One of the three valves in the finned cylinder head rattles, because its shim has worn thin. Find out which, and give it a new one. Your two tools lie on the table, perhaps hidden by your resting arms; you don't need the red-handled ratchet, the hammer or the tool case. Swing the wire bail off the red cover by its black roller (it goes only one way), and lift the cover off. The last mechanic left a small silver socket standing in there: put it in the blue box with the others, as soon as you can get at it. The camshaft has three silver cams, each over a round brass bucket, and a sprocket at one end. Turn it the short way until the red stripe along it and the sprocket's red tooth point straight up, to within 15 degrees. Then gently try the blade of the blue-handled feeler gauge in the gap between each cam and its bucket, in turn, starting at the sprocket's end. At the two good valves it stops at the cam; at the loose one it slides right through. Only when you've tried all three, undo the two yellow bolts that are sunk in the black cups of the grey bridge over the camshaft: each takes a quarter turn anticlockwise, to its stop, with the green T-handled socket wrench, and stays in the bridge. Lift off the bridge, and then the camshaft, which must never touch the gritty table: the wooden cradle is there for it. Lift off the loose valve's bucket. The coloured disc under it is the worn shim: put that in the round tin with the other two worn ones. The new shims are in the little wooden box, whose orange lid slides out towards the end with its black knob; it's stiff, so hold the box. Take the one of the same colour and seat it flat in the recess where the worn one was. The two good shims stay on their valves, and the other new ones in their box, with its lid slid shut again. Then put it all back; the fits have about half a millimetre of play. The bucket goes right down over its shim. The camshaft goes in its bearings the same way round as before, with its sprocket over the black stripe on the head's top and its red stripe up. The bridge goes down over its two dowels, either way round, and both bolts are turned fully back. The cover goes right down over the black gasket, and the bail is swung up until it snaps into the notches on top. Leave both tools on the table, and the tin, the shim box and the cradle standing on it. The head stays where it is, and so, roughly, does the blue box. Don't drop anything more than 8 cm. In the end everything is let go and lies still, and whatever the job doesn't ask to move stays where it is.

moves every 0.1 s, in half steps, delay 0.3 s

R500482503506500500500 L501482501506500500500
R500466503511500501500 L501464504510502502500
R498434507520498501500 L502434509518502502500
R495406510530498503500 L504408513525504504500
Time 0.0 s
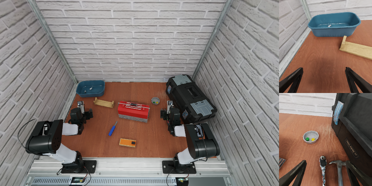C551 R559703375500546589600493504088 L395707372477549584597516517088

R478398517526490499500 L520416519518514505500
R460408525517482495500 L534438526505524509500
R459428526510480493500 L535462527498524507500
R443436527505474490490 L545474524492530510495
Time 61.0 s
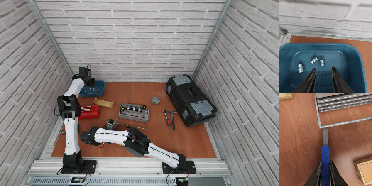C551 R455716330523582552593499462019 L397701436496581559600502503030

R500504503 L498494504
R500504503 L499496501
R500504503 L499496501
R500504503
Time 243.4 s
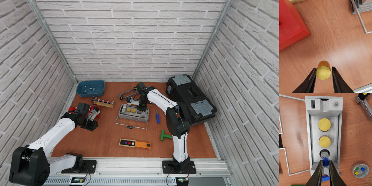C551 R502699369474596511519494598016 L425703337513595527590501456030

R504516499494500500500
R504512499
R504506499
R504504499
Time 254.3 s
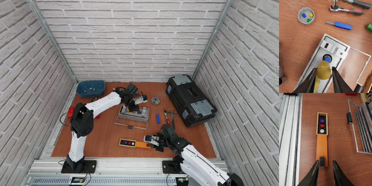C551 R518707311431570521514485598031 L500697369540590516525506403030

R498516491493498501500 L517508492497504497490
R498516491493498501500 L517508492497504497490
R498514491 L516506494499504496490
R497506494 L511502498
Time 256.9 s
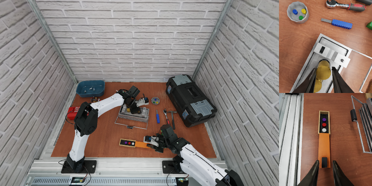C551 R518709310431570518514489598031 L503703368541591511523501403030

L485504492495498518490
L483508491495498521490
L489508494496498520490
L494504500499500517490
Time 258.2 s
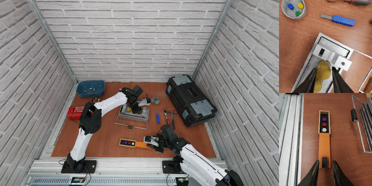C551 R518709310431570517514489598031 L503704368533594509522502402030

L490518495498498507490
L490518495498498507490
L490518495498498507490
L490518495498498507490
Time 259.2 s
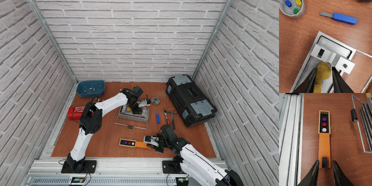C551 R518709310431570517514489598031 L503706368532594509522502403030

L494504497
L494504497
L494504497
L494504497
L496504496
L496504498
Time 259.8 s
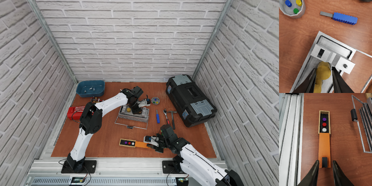C551 R518709310431570517514489598031 L503706368531595509522502402030

L496504498
L496504498
L497504497
L497504497
L496504498499500501514
L497504497499500501514
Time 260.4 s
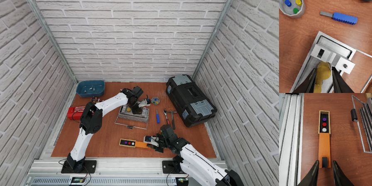C551 R518709310431570517514489598031 L503706368531595509522502402030

L499502499500500500511
L503492503
L504492502
L504492502
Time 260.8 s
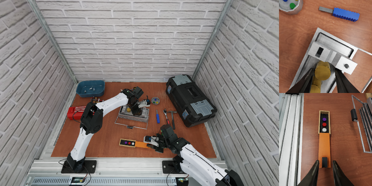C551 R518709310431570517514489598031 L502707368528596508522502402042

L506476503505500493500
L507460505508500490500
L507436505512500486500
L507410505514500482500
L504394504518502473500
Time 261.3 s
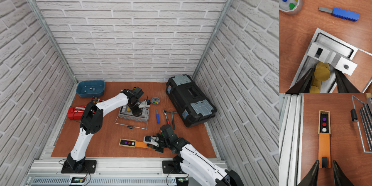C551 R518709310431570517514489598031 L502708368529595508522502402043

L505384506522506461500
L504392499524510449505
L508398500527516441505
L512410492530522435505
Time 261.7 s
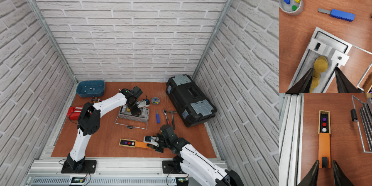C551 R518709310431570517514489598031 L500703365530595509522503402043

L516412488533526432500
L514416479536530430500
L511416474539530430500
L507418466540532431506
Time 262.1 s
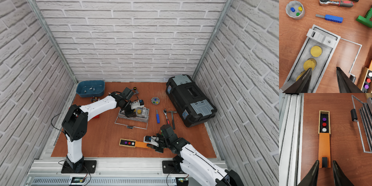C551 R518709310431570517514489598032 L494699359549587511518502402050

L505418461545532433506
L514416479541528444500
L510418475541526447500
L506420471544528447500
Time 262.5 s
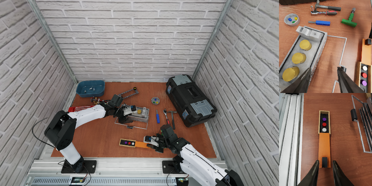C551 R518709310431570517514489598032 L488700349568573510509506401055

L498432462539524451500
L494436457539526454506
L495436456542526454506
L490442450541526455500
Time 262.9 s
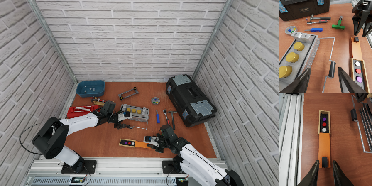C551 R518709310431570517514489598032 L485699342578562509502512401055

L487454447536524459500
L489464448533524462500
L497460467530520468500
L499474472523518474500
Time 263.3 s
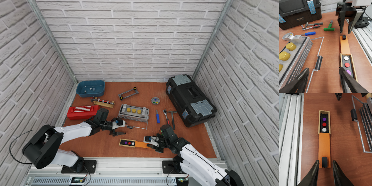C551 R518709310431570517514489598032 L479701330587549506496520402061

L500482476517516477500
L498490477514514479500
L500500482508512485500
L503498489505510488500
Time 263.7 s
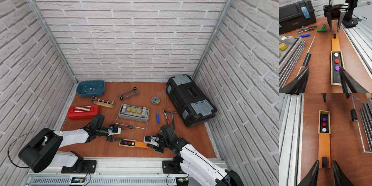C551 R518709310431570517514489598032 L476705322590543502492522403061

L506498495503510489500
L507490499506508489500
L507488502506508489500
L508486503506506489500
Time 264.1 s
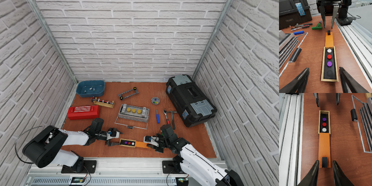C551 R518709310431570517514489598032 L474711317590544497489516402061

L508488503506506489500
L510486505506506489500
L508484506506506489500
L510482508506506489500
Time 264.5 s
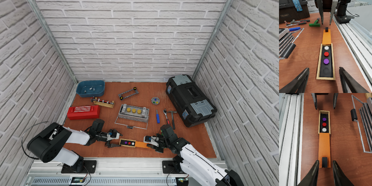C551 R518709310431570517514489598032 L473714316589546495488512401061

L510484508506506489500
L511482506506506489500
L511478509508506488500
L512472511512506486500
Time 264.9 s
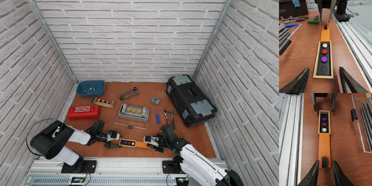C551 R518709310431570517514489598032 L473717315588547493488508401061

L514470512512506486500
L514470512512506486500
L514470512512504486500
L512472513512504486500
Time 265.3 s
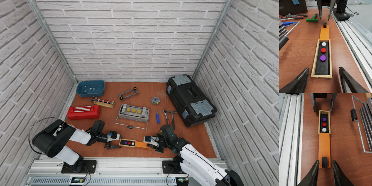C551 R518709310431570517514489598032 L473717315588548493488507401061

L511476512509502489500
L507482510506502492500
L504488507
L503494506
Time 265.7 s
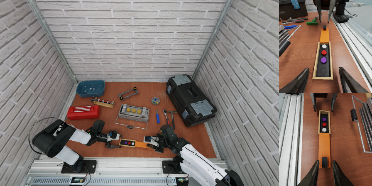C551 R518709310431570517514489598032 L474715315590544493487511401061

hold
hold
hold
hold
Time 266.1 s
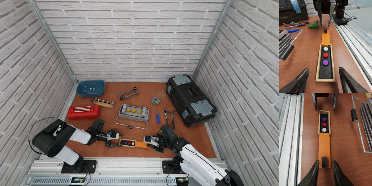C551 R518709310431570517514489598032 L474714316591542493486513402061

R501510501496500496500 L499512499496500504500
R501518501492500494500 L499520499493500507500
R501522501490500492500 L497526497488500508500
R500512506 L496528493488500508500
R497504508499500499500 L495530491487500509500
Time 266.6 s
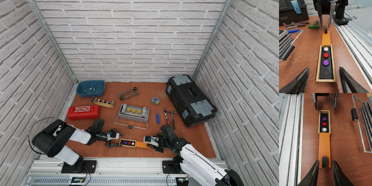C551 R518710310432571516514491599032 L474714316591542493486513402061

R497504511500500500500 L495530491487498509500
R497508511496500498500 L495532491487498509500
R498510510494500497500 L493532493487498509500
R495506510 L495528494488500508500
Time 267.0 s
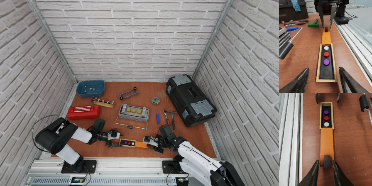C551 R519714309435575512513496599032 L475716317590543491486510402061

R494496511 L496520496491500505500
R494490514 L496518496493498507500
R495492512 L495516491493498507500
R495492510 L495516491493498507500
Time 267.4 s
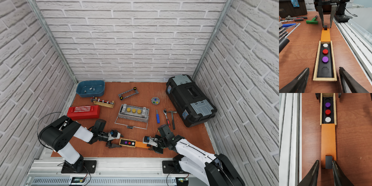C551 R519717308437578507513501599032 L474718316589544490486506401061

R495492510 L493516493494498505500
R497492508 L493516493494498505500
R497492508 L495516491494500505500
R497494506 L495512494494498505500
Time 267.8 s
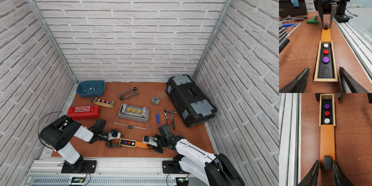C551 R519717309437577508513500599032 L475718317589544490486506401061

R498498504 L495510494
R500500500 L497506497
L497506497
L497504497
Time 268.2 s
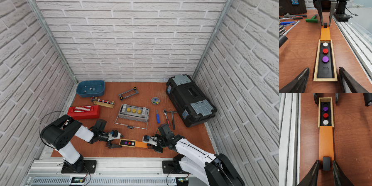C551 R518716310437577509513499599032 L474719316588545489486504401061

L497502497
hold
hold
hold
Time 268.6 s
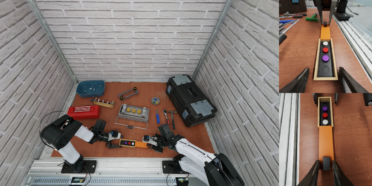C551 R519716310437577509513499599032 L474720316588546489486503401061

hold
R499498499499500501494 L501498501501502499494
R500498500500500500494 L501498501501502499494
R500500500500500500488 L501498501501502499488
R500500500499502499488 L501498501501502499488
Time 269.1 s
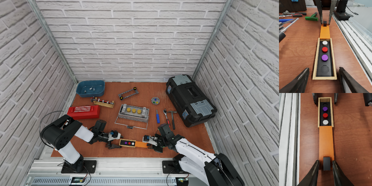C551 R518716310436577509513499599031 L474720316588547489487502401060

R500500500499502499488 L503498503501502499488
R500500500499500499491 L503496503503500497488
R501500501499502499492 L503496503501500499488
R501500501499502499495 L503496503501500499494
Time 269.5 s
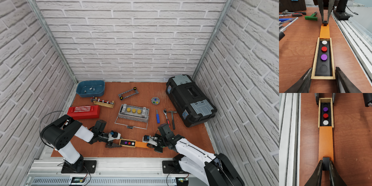C551 R518716310436576509513499599014 L473721315588547489486502401045

R500500500500500500495 L503496503501500499494
R500500500500500500504 L503496503501500499494
L503498503501500499504
L503498503
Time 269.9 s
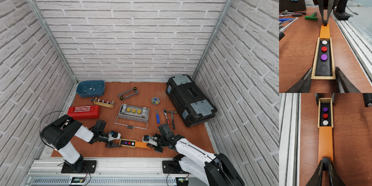C551 R518716310436576509513499599014 L473721315588547489486501401044

L503496503
L503498503
L503498503
L501498504
L501498504
L501498504
L503496503
L503496503
hold
L501498501
R482500500 L500498503
R462500502 L503496503
R446500506 L501498501
R439500510
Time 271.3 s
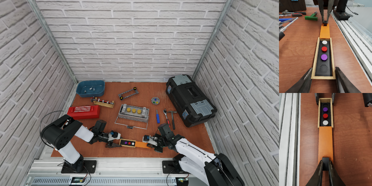C551 R518716310436577509513499599014 L474721315588547489486501401044

R440500508 L501498504
R440500508 L500498503
R440500508
R442500507
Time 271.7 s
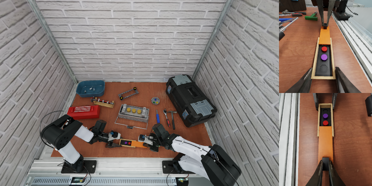C551 R510716311437577509513499599014 L474721315588547489487501401044

R457502506
R463502504
R466502504
R466502504
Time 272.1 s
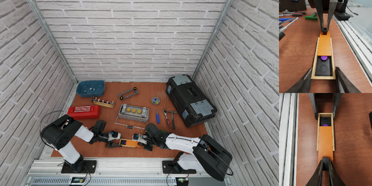C551 R501716312437577508512499599014 L474721315588547489487501401044

R469502504
R474500504
R474500504
R479500503
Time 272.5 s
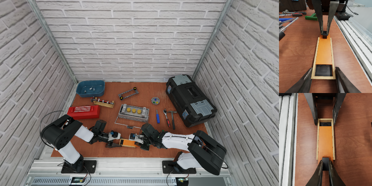C551 R497716313437577509512499599014 L474721315588547489487501401044

R477502502
R477502502
R480502502
R486502499
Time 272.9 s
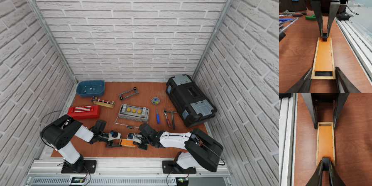C551 R494716313437577509512499599014 L474720316588547489487502401044

R492502500
R492502500
R492502500
R492502500
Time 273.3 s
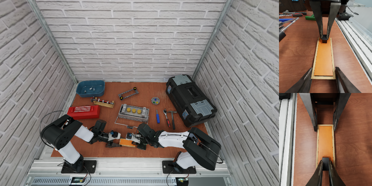C551 R493716313437577509512499599014 L474720316588547489487502401044

R493502498
R494502500
R494502500
R494502500
R494502500
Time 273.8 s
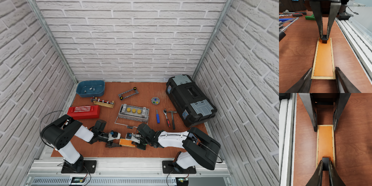C551 R492716313437577509513499599014 L473721316588547489487502401044

R494502500
R494502500
R494502500
R494502500
R494502500
R494502500
R494502500499500501521 L503498500501500499521
R494502500499500501521 L503498500501500499521
R499502499500500500514 L499502499499500501513
R503500497 L492514488490498507500
R506502497 L491518487488498508500
R504502499 L491516487488498508500
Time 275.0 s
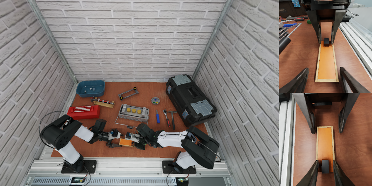C551 R491716314436577509514500599034 L475718318590544491486508401064

R513492499 L482512489490498507500
R521484503 L478506493493498507500
R530468500 L469490496496498504500
R536458498 L462476499
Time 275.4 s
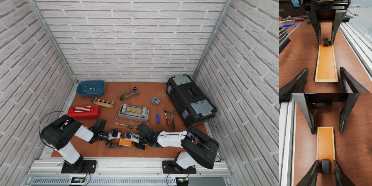C551 R491716313436577509514500599034 L474719317589544490486506401064

R526454499503500503500 L472470501503502500500
R514454501505498506500 L486472499506504497500
R516434515508512509500 L500460508514504495500
R523412528509524510500 L506444524525502491500
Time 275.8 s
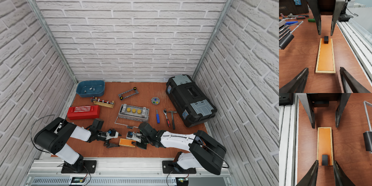C551 R494710314435575511515498599034 L470716318589546492488506401064

R538400539507540510500 L507430553532498493500
R552404542503550506500 L507426574533496497500
R570428536494558500506 L503432587530492503500
R582442531490560495506 L498440588526490508500
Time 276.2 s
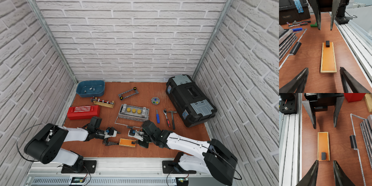C551 R496696316430568520521494598034 L470708321590543496487518403064

R577468522488554492500 L491456586521486514500
R569488516488546489500 L487466587516486518500
R555506510486534488500 L486480574510486518500
R546502510491528490500 L482490576507486520495
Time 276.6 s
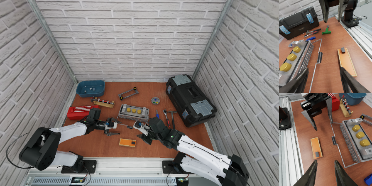C551 R504683321434566536545496589040 L472695335591542505490534407064

R538488512496524496500 L478498577504486523495
R532478512501522499500 L474494588506486524500
R528480513501520499500 L470494592504486526500
R525484513500518497500 L466500590501486528500
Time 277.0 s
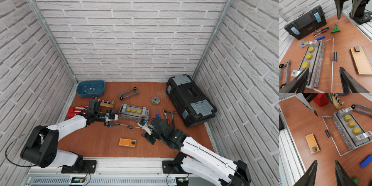C551 R510685321442571540556499583040 L471689347588546513492541409060

R525488513500516497500 L462506586500486530500
R523490511500516497500 L455514584497486532500
R522490512500514497500 L450520582495488534500
R521488511500514497500 L448524582493488534500
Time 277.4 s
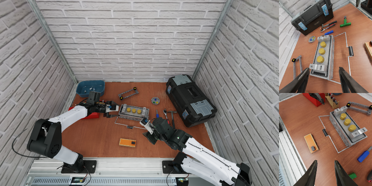C551 R513683321445572542560500580040 L468684362582553520493544411060

R518488511500512497500 L441530578491490535494
R516490512500512497500 L435534572490490536494
R515494511502510496500 L433536569488492538500
R514498512502510496500 L427540563487494539500
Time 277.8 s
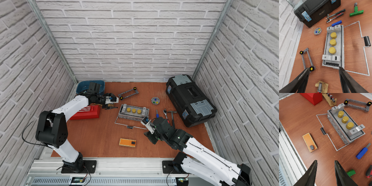C551 R514683321447573543563500578040 L463683376574563524492544411057

R512500511500508494500 L422542557484496539500
R511502512499508496500 L417546551482496540500
R509502510499508496500 L409550539479498540495
R509502510499508496500 L406554531478500541495
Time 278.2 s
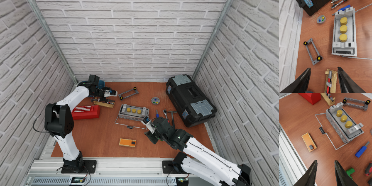C551 R515683322448574543565500576040 L454684390563573525488542410054

R509502510500506494500 L404556522477502540500
R509502510500506494500 L402560510474504540500
R509502510500506494500 L401560500471504540500
R509500510500506494500 L424554488474504531500
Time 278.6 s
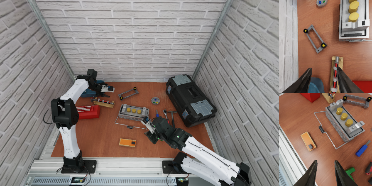C551 R515685322450576542565501576040 L442686400550583523483536408050

R509500510500506494500 L442558477473504524500
R509500510500506494500 L456562472472504520500
R509500510502506496500 L466566480474504516500
R509498510502506496500 L471568483475500511500
